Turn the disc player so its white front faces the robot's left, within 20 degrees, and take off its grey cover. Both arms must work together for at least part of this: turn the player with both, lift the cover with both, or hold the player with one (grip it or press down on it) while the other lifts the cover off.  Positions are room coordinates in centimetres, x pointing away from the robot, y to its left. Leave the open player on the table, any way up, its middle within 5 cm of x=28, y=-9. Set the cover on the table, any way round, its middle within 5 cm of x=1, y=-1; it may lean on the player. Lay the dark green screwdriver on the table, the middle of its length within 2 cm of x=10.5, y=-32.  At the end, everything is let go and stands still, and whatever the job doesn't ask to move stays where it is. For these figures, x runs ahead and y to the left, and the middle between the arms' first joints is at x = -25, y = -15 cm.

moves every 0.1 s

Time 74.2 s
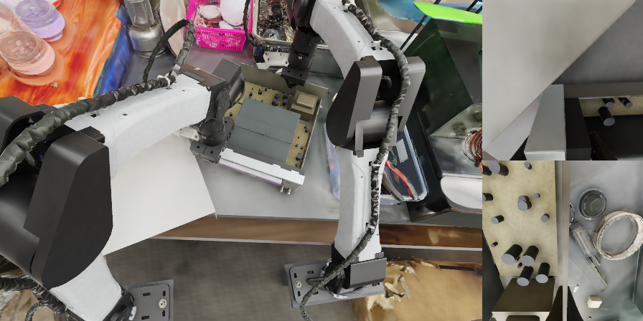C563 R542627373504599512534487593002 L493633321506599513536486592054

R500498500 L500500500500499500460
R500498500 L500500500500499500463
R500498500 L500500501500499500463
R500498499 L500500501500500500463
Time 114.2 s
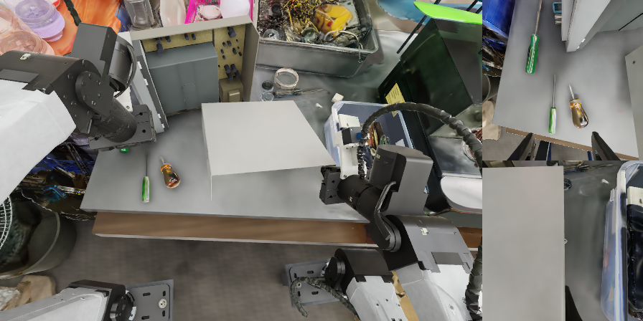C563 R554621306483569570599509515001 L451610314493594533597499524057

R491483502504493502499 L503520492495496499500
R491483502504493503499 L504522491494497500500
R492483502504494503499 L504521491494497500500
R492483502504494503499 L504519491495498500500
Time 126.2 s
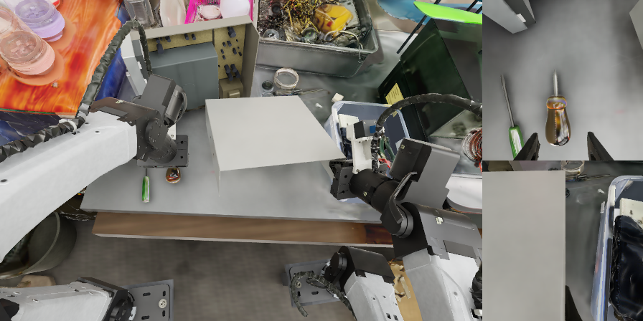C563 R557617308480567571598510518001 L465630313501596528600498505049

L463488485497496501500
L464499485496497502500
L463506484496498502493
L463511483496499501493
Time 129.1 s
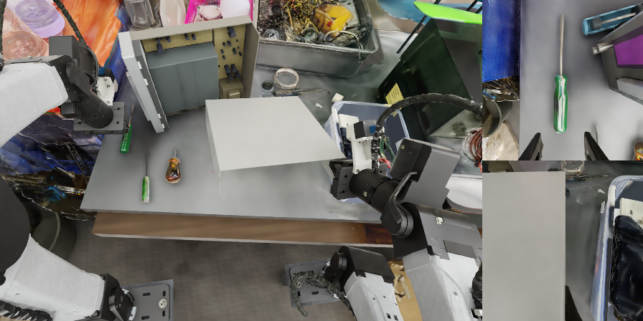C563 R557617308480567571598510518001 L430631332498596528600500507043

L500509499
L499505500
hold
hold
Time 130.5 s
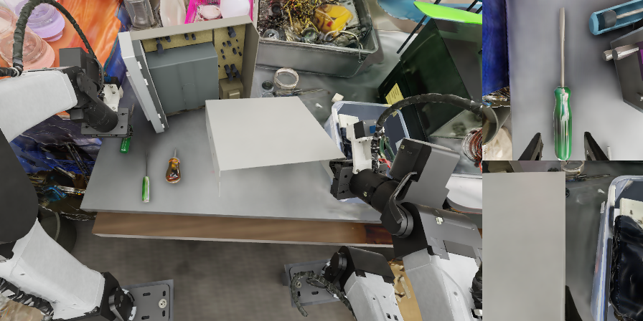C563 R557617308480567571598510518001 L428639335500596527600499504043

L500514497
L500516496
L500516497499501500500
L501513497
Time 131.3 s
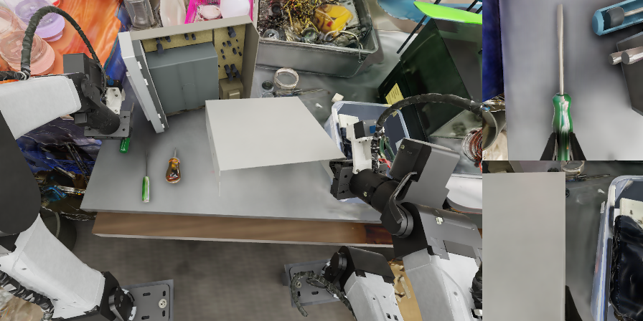C563 R557617308480567571598510518001 L428642336500596528600499503014

L501507494
L501507494
L501507494498500500506
L501507494
L501507494
L501507494
L501507494
L501507494
L501507494
L501507494
L501503496498500500520
L500499499498500500520
L500502499498500500513
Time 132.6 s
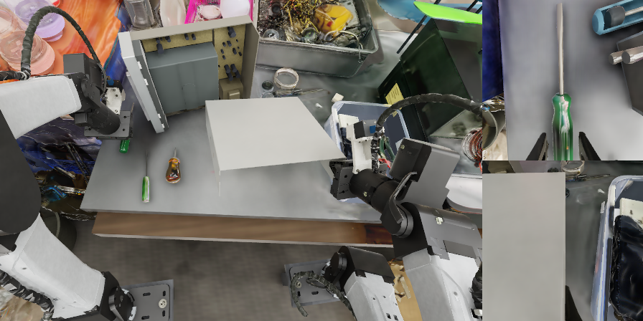C563 R557617308480567571598510518001 L428643336500596527600499502033

L501504499
L501505497
L501507496
L501509496
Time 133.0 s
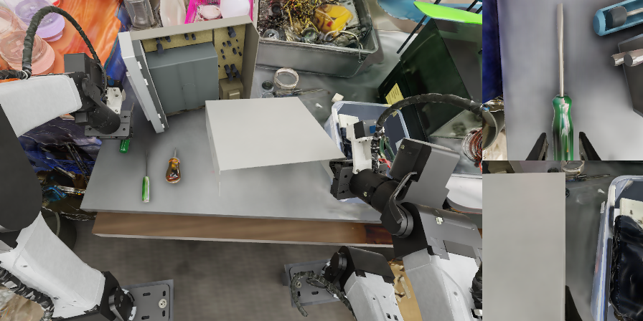C563 R557617308480567571598510518001 L428643336500596527600499502033

L501509496
L502509495
L502508494
L502507494
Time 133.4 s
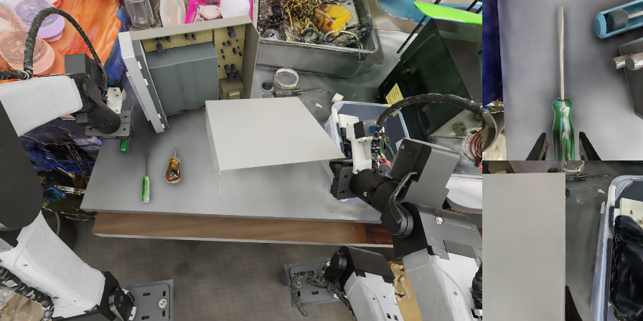C563 R557617308480567571598510518001 L428644337500596528600499502033

L502507494
L502508494498500500476
L502506494498500500476
L501504497499500500487
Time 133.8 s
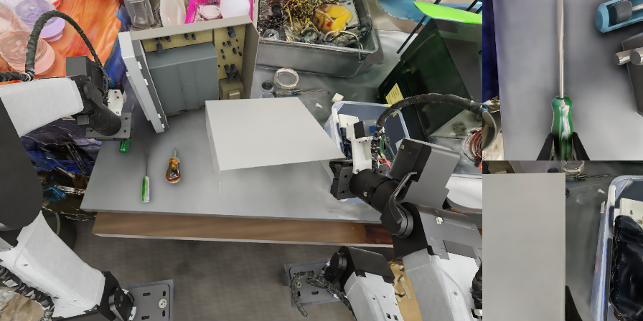C563 R557617308480567571598510518001 L428645336500596527600499502019

L501503497499500500491
L500503497499500500491
L500503497499500500491
L500503497
L501503497
L501503497
L501503497
L500503497
L500503497
L500503497
L501503497
L501498498
L500493499
L500482497
L500472496
R498499499500499501499 L500458493
R496498498501499502499 L500445492
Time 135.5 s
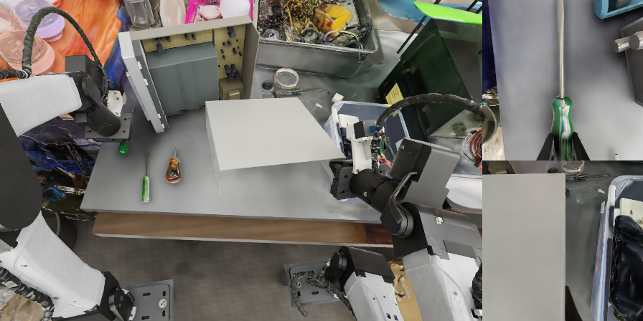C563 R557617308480567571598510518001 L429642333501598522600499503019

R493498497502499503499 L500438485504502501490
R490497495503498504499 L499439477505503501490
R489498495502498505499 L499449472504504500490
R487499494502498506499 L500458466503505500490
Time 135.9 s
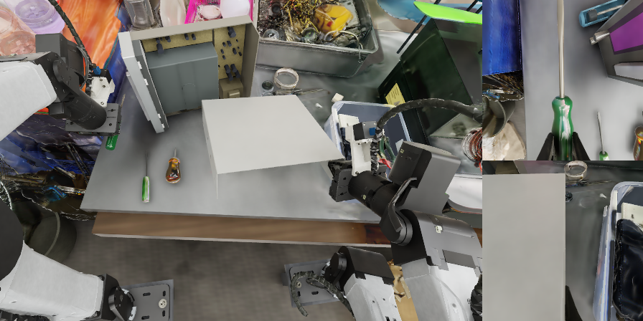C563 R556616307479565573598510520001 L428627328500596527600500500019

R485500493501498507499 L502465461501506499490
R484500492502497508499 L503466458501507499490
R483500492501497508499 L503463459502507499490
R482500492501498508499 L504462459502507499490
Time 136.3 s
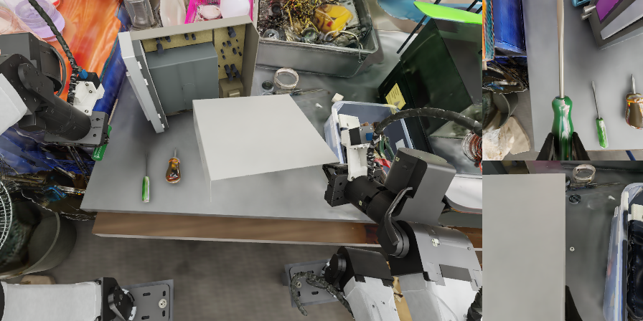C563 R551615305473562574596513524001 L428618316502596528600500495019

R480501491501498508499 L505465460502507499490
R478503489501498507499 L507465461501510499490
R479505489501500506499 L508464460501514499490
R487505493500503505499 L507470469501513498490
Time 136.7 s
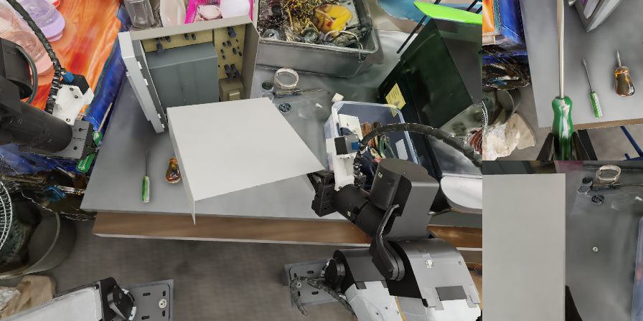C563 R543615301463558573593518532001 L429610307504596528599500489019

R487506493500505504499 L509466475502517498490
R485506494501507503499 L511461480503522498490
R481507495504508503499 L513455482505526499490
R480507497506509504499 L515453480505528498490
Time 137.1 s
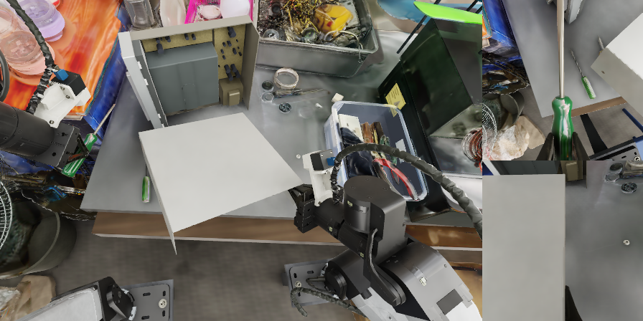C563 R531621293453559566588522543001 L430601301510596527595498469019

R485503504509515504499 L517454478505529498490
R488497513513519506499 L517455477504530498490
R487496516514521508499 L515467481503522498490
R486497517515522508499 L512479486502515497490
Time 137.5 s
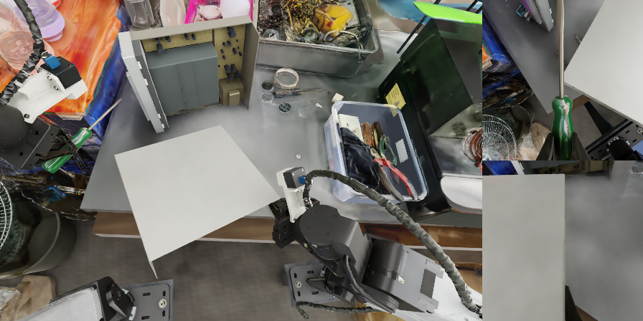C563 R520626289451556567586520546001 L432591297517595527585500447019

R485498517515522508499 L510489489500508497490
R484499515516521508499 L507490493501504498490
R485499515516520509499 L505490496502502498490
R486499514515518509499 L505489498503502498490
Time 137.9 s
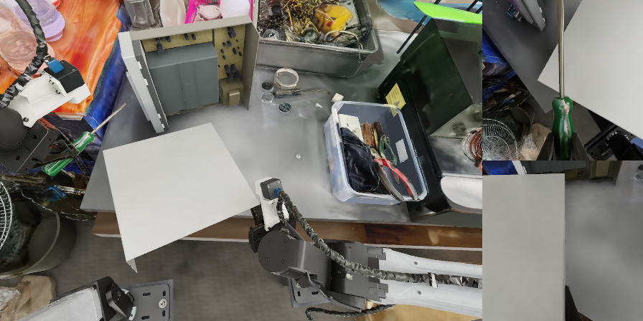C563 R511630288456550574589515543001 L434591296519595525582498443019

R486498512514516508499 L504490498503501498490
R486500510514515506499 L503493498
R486499509513514505499 L502496498
R486498509512512504499 L501497499
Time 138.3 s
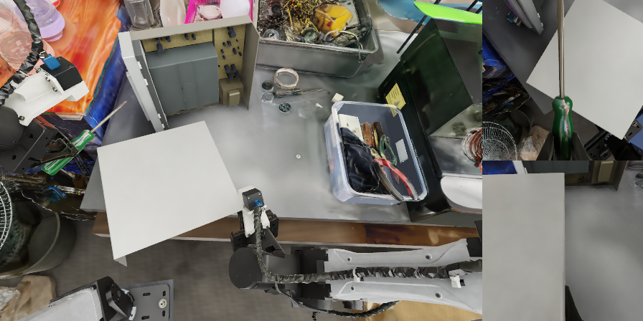C563 R504635289461543581592509539001 L434589296521594526582498442019

R491493509510511506499 L500497500
R493493507509510505499
R494493506509509503499
R496493507509509503499
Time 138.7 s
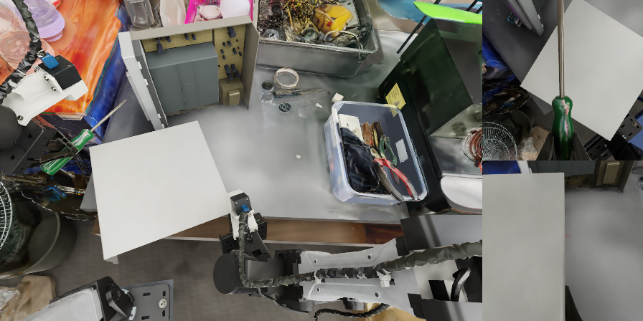C563 R499637288462540583592508538001 L435588296521594527582498442019

R499495507508509501499
R503496507508509500499
R505496507508509499499
R508498507508508498499
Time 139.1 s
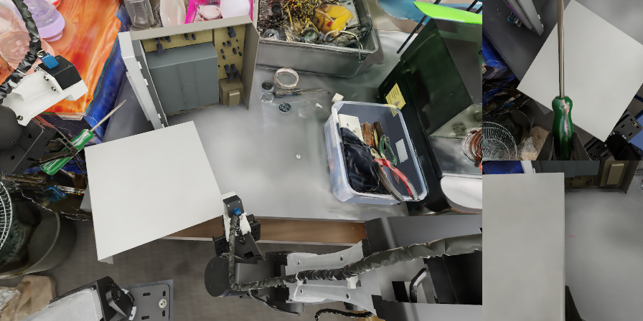C563 R496638288463539584592507538001 L435588296521594527582498442019

R509499507508508497499
R510500507508508496499
R510500507507507495499
R511500507507507495499
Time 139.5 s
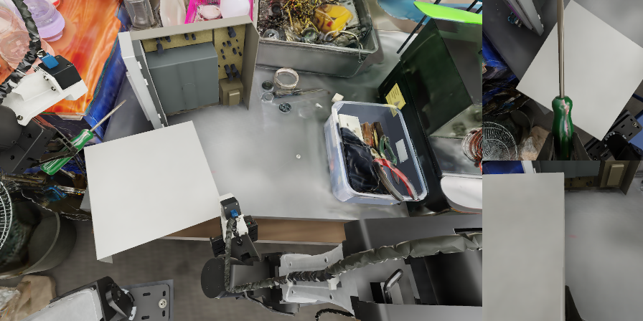C563 R496638288464538585593506537001 L435588296521594527582498442019

R512500507506507494499
R512499507506507494499
R513499506506506495499
R514499506506506495499
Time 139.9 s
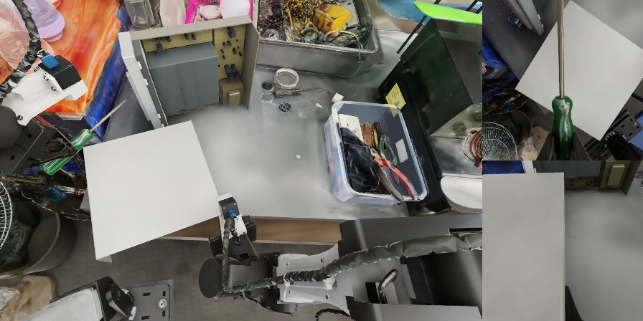C563 R495638289464537586593505537001 L435588296521594527582498442019

R515499506506506495499
R514499506506506495499
R514498506506506495499
R513498506505506496499
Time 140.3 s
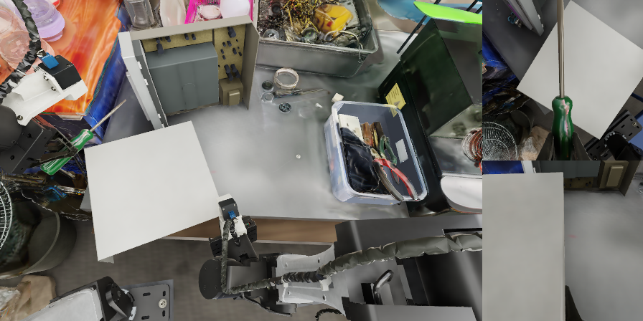C563 R495639289465537586593504536001 L435588296521594527582498442019

R512498506505506497499
R512498506504505497499
R510497505504504498499
R508497504503503498499
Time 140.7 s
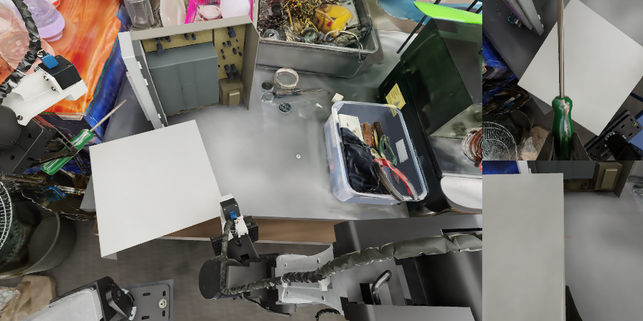C563 R497639289468536588594501534001 L435588296521594527582498442019

R506498502503502499499
R505498502502502499499
R504498502
R503498502
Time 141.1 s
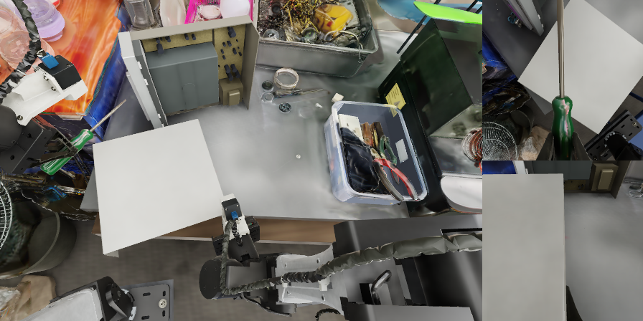C563 R498639289469535588595501533001 L435588296521594527582498442019

R501498501
R501498501
R500498501
R500498501
R500498501
R500498501
R500498500
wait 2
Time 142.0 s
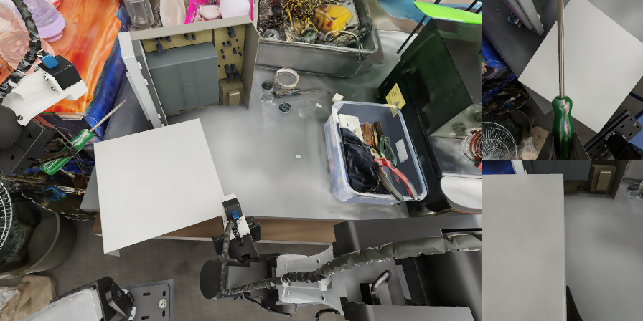C563 R498639290470535589595500532001 L435588296521594527582498442019

R500501500 L505502501
R499503500 L510503503
R499504500 L523506507499501501490
R499506500 L534510511499502501490
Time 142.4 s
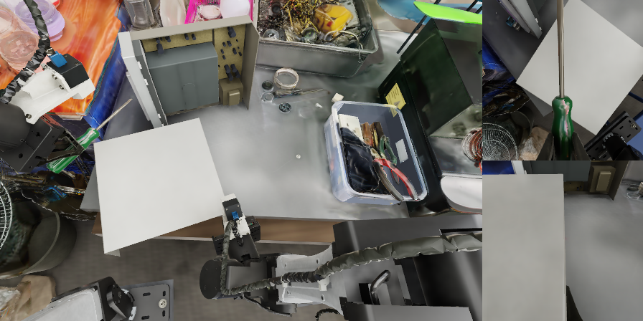C563 R498639290470534589595500532001 L439588297521594526580499441019

R499506500 L529512510
R499505500 L528514511498498500490
R500505499 L530514514499498501490
R499505499 L538515517
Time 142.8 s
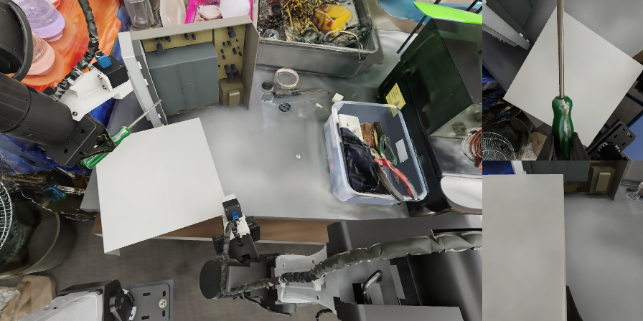C563 R498639290470534589595500532001 L450590299521594525578499437019

R499505499 L527514514
R500504499499499500525 L525516515498497501490
R499504499499499500525 L528518517498497501490
R499505498498498498517 L538520518
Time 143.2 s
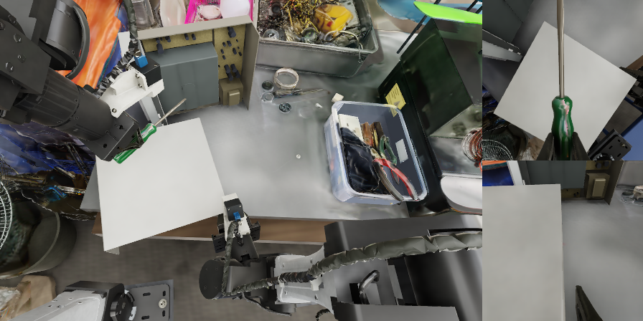C563 R498637291471530591596502529025 L460592303521595524577499436019

R499510496496497496500 L528517515
R499510496496496496500 L527517516498497501490
R499510496496496496500 L530517517498498501490
R499510496496496495500 L539519519
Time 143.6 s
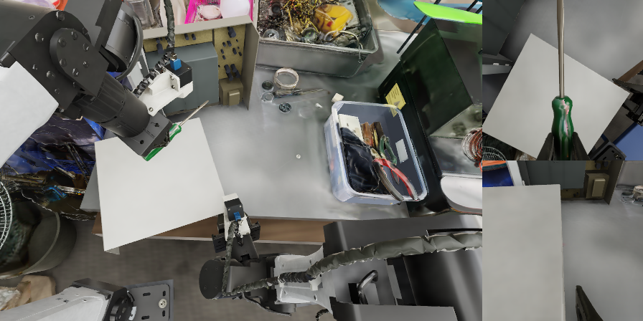C563 R498637291471530591596503529025 L470597306521595521576498436019

R499509496496496495500 L530513516
R500509495496497496500 L529511519502499501490
R500507494497497497500 L531511520503499501490
R500504494498498498500 L539515522
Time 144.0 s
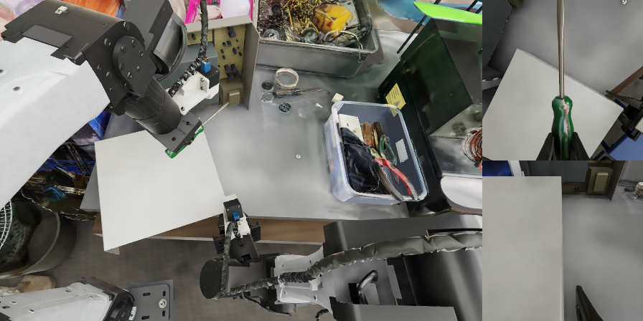C563 R499639290471534590595500531025 L480600309521596520575498434019

R501500490 L543520521501500501490
R502498486 L541521521
R502495485 L540521522502499501490
R504492484501502503500 L540523521
